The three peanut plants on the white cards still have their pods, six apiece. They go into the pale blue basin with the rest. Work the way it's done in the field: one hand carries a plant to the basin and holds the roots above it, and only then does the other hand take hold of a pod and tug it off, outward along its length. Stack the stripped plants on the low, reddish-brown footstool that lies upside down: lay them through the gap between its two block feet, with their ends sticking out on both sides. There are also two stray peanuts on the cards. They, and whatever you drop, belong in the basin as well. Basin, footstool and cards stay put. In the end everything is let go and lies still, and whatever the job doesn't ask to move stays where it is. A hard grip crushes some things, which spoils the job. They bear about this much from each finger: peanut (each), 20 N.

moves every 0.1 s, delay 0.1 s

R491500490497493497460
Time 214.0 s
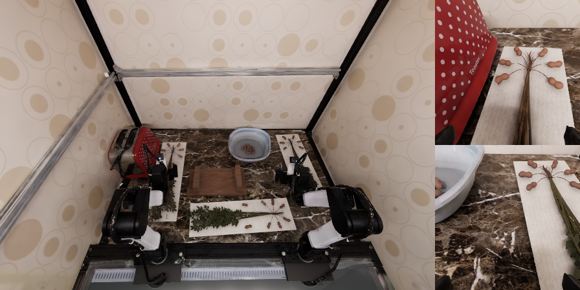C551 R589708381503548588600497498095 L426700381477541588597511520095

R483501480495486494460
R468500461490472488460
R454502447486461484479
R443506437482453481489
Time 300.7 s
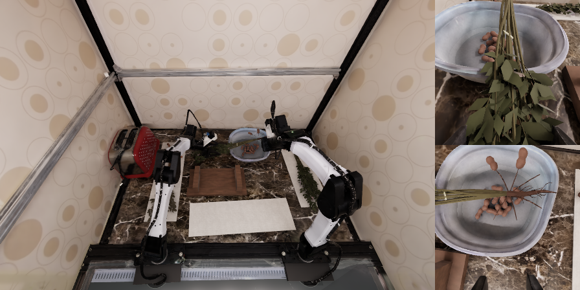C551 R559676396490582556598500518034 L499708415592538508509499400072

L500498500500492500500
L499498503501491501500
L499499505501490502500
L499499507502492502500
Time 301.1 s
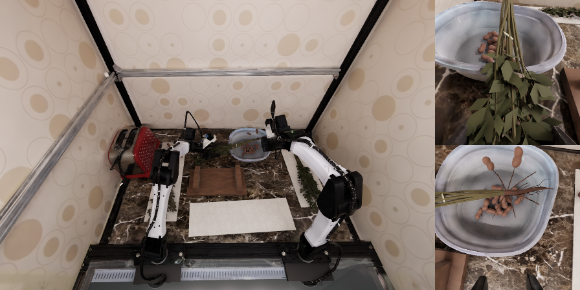C551 R559676396490582556598500518034 L498708412592536512514497401071

L500498508502494502500
L501498508502496502500
L501498506502497502500
L501499505502497502500
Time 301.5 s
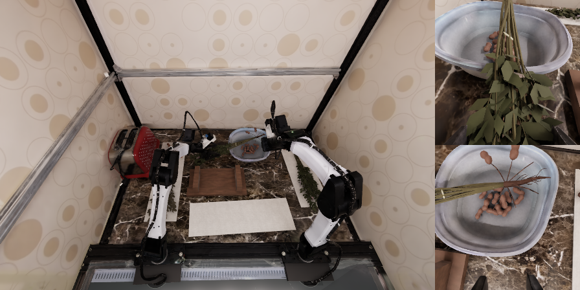C551 R559676396490582556598500518034 L498708413592537516519497402071

L501498503502498502500
L501498502
L501498501
hold
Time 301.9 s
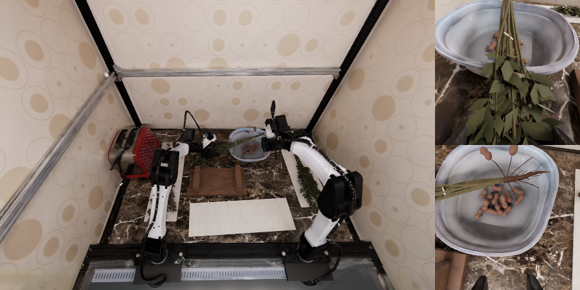C551 R559676396490582556598500518034 L498708414591538519521498402071

hold
hold
hold
L501499499500501499524
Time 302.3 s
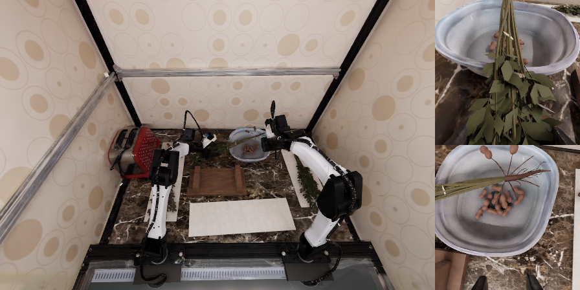C551 R559677397490582556598500518034 L498708414590538519521499402071

L501500499500501499524
L501500499500501500515
L500504498
L500506497
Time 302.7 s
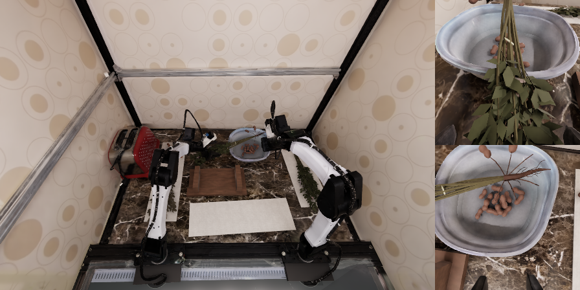C551 R559676397490582556598500518034 L498706415591538520521501402094

L500506498
L500506498
L500505499
L502507499498500507500
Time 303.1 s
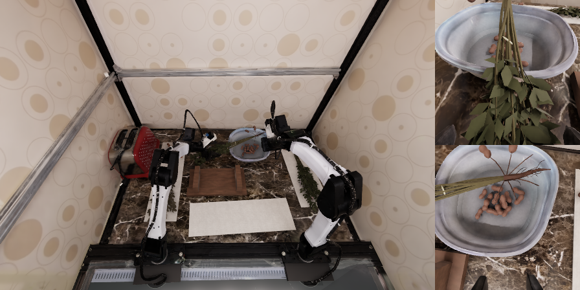C551 R559676397490582556598500518034 L498707414591538519521499402094

L504509500497499514500
L505514500495498522500
L505521498493497529500
L501529496490495533500
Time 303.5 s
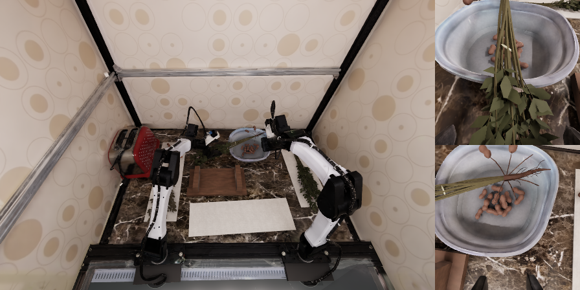C551 R559676397490582556598500518034 L501703415587547518519502402094

L497538494488495535500
L493547492486494534500
L489549490485494532500
L485545489487495525500
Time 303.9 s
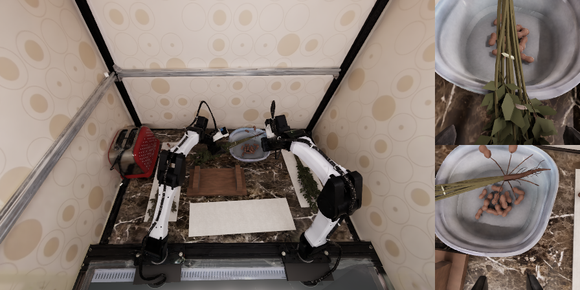C551 R559677397490582556598500518034 L506702416571568518520505402094

L484537491490496517500
L484531493492496512500
L487526497495497508500
L489524499496497506500
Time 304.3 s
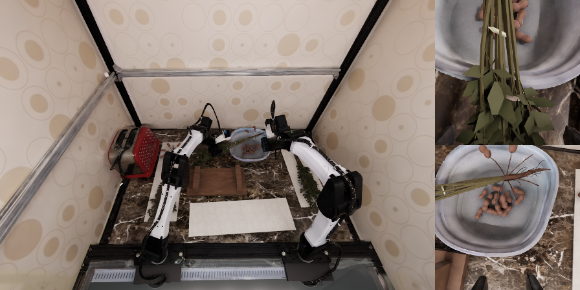C551 R559677397490582556598500518034 L504707414561578515522501402094

L491522500497498505500
L492521500497498504500
L494517499497499503500
L496510499498499502500
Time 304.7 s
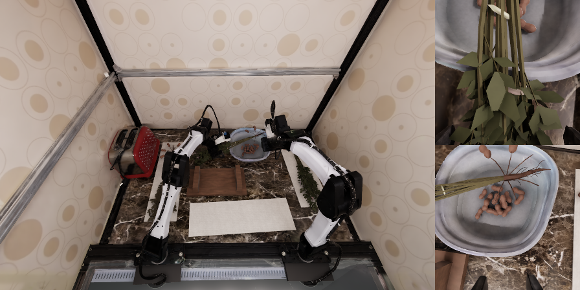C551 R559677397490582556598500518034 L503711414558580514523500403094

L498503499
hold
hold
L501498499
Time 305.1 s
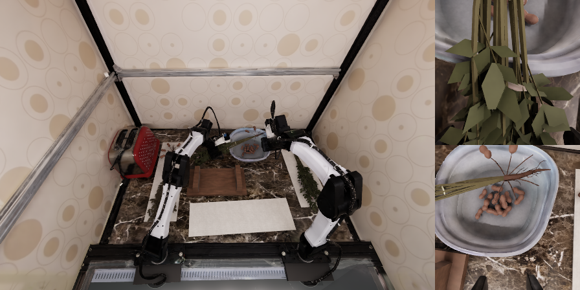C551 R559677397490582556598500518034 L503713413557581513523500403094

L500498499
L500498499
L500498499
L501497499
L500496499
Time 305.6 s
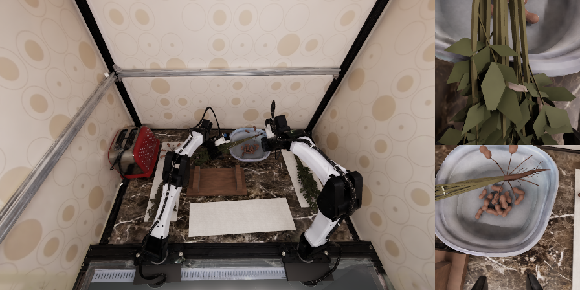C551 R559677397490582556598500518034 L503713413557581513523500403094

L500496499
L500496500
L501496500
L500496500
L501496500
L500496500
L500497500
L499497501500500500492
L498498502500500500492
L498498502500500500483
L497500503500500499483
L498500504501500499483
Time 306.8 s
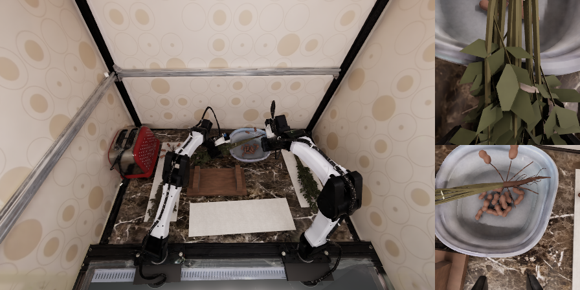C551 R559677397490582556598500518034 L502713413557581513523499403079

L498500505501500499483
L499494505501500499483
L499487505501500499483
L498480505504500504492
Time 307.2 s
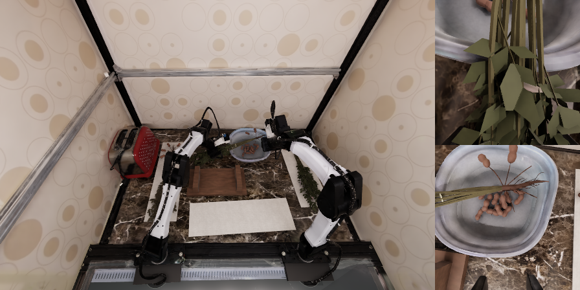C551 R559677397490582556598500518034 L502712412556582511523497403074

L497478505506500509492
L492479500509500517492
L488477496511500523490
R497502509501500503500 L484477490516502525490
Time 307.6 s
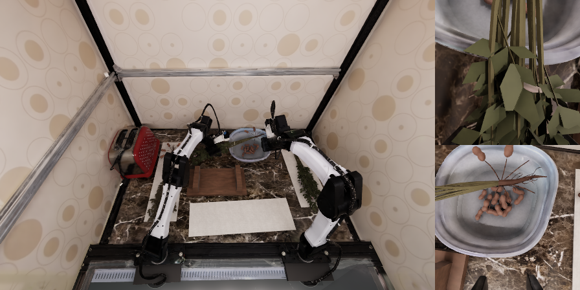C551 R559677397490582556598500518034 L499708412547587513525501403074

R493504517501501506500 L479471488521503524490
R485508537501503513500 L474467491525503523490
R479511553502505520500 L473464503530502521490
R476511559502505523500 L479468513529502517490
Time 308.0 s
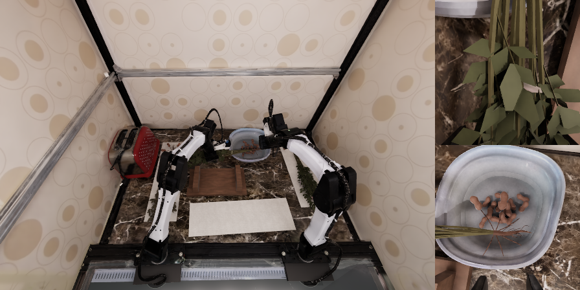C551 R555679403486581556598505517034 L492705401524595518519514403074

R478511556502505524500 L485475515524502513490
R484504541502504520500 L494480520519501508490
R487499529503503516500 L499484520515501504490
R493494515502502510500 L503484518512501501490
